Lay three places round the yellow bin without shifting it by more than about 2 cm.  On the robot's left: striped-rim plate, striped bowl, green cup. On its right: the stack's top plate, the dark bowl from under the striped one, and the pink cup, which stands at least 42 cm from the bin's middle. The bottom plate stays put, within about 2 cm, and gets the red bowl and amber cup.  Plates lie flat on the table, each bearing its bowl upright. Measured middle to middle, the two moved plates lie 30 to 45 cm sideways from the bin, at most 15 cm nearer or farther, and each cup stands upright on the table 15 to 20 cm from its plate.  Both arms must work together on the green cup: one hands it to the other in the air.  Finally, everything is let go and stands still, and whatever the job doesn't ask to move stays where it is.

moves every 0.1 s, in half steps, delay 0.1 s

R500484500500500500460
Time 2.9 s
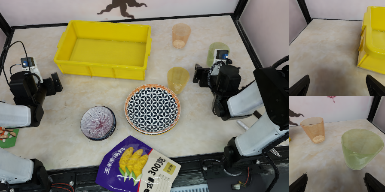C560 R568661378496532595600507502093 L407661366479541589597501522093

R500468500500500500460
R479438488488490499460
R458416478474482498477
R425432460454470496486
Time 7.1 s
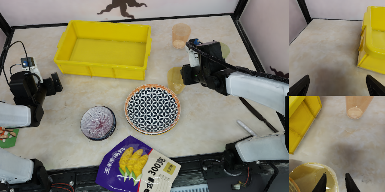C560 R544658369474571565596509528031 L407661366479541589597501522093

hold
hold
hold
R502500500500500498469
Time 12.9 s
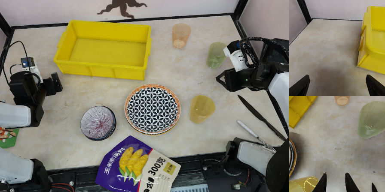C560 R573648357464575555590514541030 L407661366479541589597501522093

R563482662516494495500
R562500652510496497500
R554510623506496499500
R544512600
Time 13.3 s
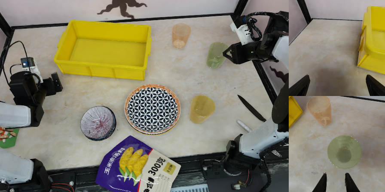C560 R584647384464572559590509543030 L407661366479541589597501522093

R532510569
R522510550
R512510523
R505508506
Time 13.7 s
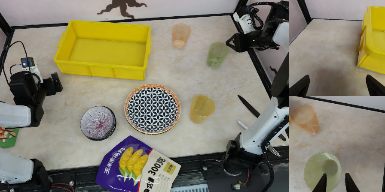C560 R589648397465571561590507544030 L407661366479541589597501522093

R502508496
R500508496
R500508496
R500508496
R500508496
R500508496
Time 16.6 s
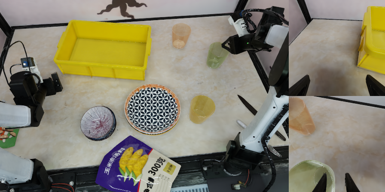C560 R589657403462571560589509545030 L407661366479542589597501522093

R496512502
R500512498
R502508498
R502504498
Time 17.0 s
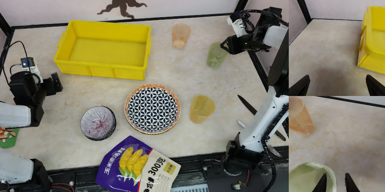C560 R588658403463571560589509544030 L407661366479542589597501522093

hold
hold
hold
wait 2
R500498500500500500470 L500500500500500500460
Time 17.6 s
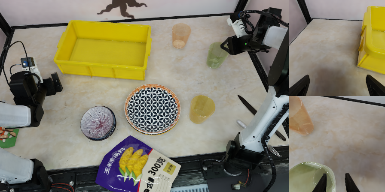C560 R588658403464571560590508544030 L407661366479542589597501522093

R500498500500500500470 L500500500500500500460
R500498500500500500488 L500500500500500500460
R500500498500500500493 L500500500500500500474
R500500500500500500493 L500500500500500500484
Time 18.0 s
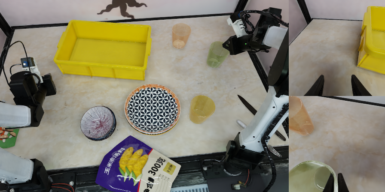C560 R588658403464571560590509543008 L407661366479542589597501522038

R500500500500500500493
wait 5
R500482498
R500464498
R473438486500492500493 L500482500
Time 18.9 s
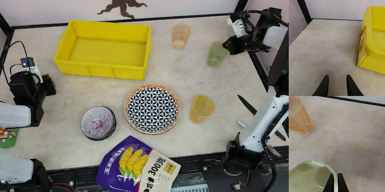C560 R588658403464571560590509543008 L407661366479542589597501522028

R448414476502484500493 L502466500
R403402460506470499493 L525438490498518504500
R372396449510460499493 L549412486497536508500
R353406438510452501493 L582408475493562511500
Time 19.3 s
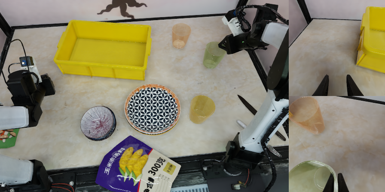C560 R580653399459573555586511550008 L409657365481542589598502520028

R347426427506450502493 L607424465487580515500
R348442417502450504493 L624448452476592518500
R348448415500450504493 L635460443472598520500
R348444415501450506493 L639458439474602520500
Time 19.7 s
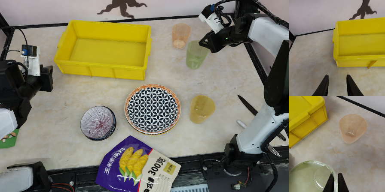C560 R555643390448573545571508570008 L422641361509542590598510486028

R350440417501450506493 L642454431474604520500
R352436420503450506493 L647452426476606520500
R354428424503452506493 L645448420476606518500
R353420428505452508493 L639454417474606518500
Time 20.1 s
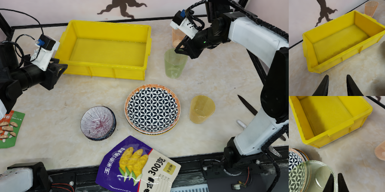C560 R531640378439574528551510586008 L440630356543552574579518442028

R355420428505452508493 L634460413472604518500
R361432430503454508493 L632456409472604518500
R367446433498456506493 L630452402473604516500
R396462445496464504493 L632456407475592514500
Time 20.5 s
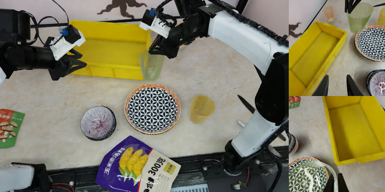C560 R506630367432572514527506596008 L461620350565563541539519410028

R421466455496472504493 L632464409475580512500
R441468463496478504493 L617480419475556508500
R445466465498478504493 L602488436478536504500
R458470472498484506493 L568498455482518503500
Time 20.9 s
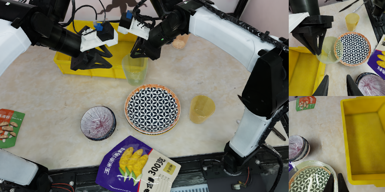C560 R493627361431573504513508599008 L482613342571570511500515401028

R478476480498488506493 L549498470486506501500
R495480488498494506493 L526498482488500501500
R497480494500494506493 L513496489490498501500
R496478496500494506493 L506496495492498499500
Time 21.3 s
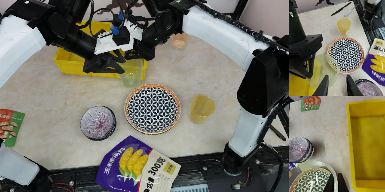C560 R489627359432573501510508599008 L490613339571571503494511401028

R496478496500494506493 L505498492494498500500
R496480496500496506493 L503498492494500501500
R496488496 L503498492494500501500
R498496498 L503498492
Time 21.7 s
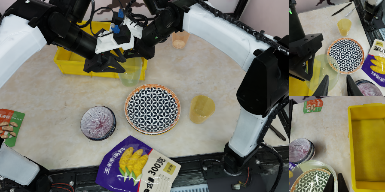C560 R489625358430572499507508599008 L490613339571571504494511401028

L503500490
L501502490
L499502494
hold
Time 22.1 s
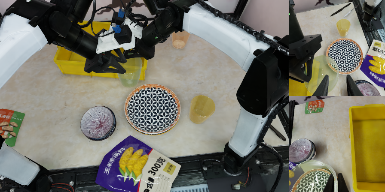C560 R489624358430571498507509599008 L491613338570571502494509401028

hold
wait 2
L508512503
L514524501
L522538504
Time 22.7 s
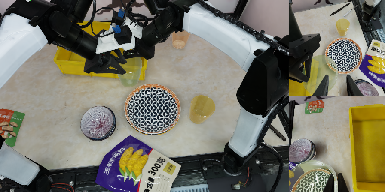C560 R489624358430571498507509599008 L491613338570571502494508400028

L526550504
L524544506
L519536510
L515526511504498496500
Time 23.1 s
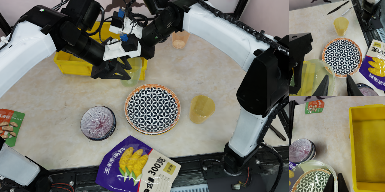C560 R489624358430571498507509599008 L494619337570572500493506400028

L511522511504498496500
L509518509
L510518505
L508514503
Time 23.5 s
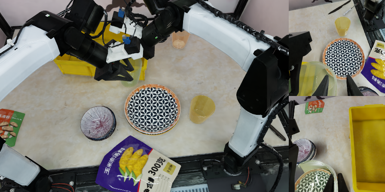C560 R489624358430571498507509599008 L496622338570571501494507400028

L506512502
L502510502
L502510502
L502510502
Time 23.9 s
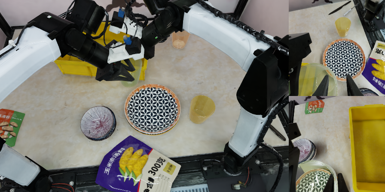C560 R489624358430571498507509599008 L496622338571571501494507400028

L502510502
L500508500
hold
hold
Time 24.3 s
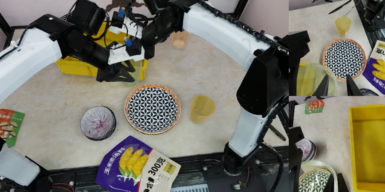C560 R489624358430571498507509599008 L496624338571571501494507400028

hold
L500496500
L500496498
L500496498
